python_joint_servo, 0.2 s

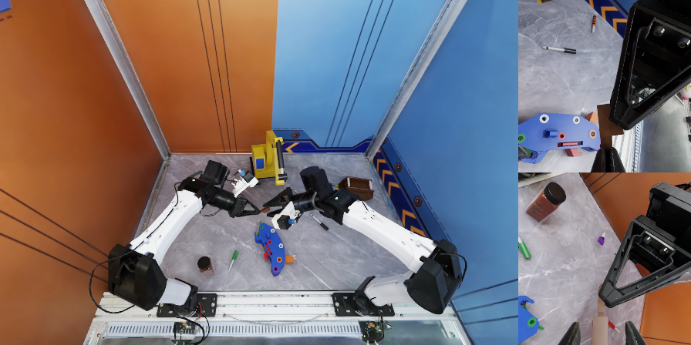R joints 38 81 67 -23 -43 -86, 236 24 256, 5 89 -45, 53 36 77, 35. L joints -21 82 73 -55 58 16, 234 65 250, -7 -87 -49, -75 -28 61, 7. Camera -128 55 874, 65 0 -76, 0 -100 0
right.servo_j([0.662, 1.419, 1.177, -0.400, -0.750, -1.506])
right.gripper.move(0.035)
left.servo_j([-0.360, 1.431, 1.273, -0.959, 1.013, 0.285])
left.gripper.move(0.007)

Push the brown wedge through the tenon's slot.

right.servo_j([0.662, 1.420, 1.179, -0.400, -0.749, -1.506])
right.gripper.move(0.031)
left.gripper.move(0.000)
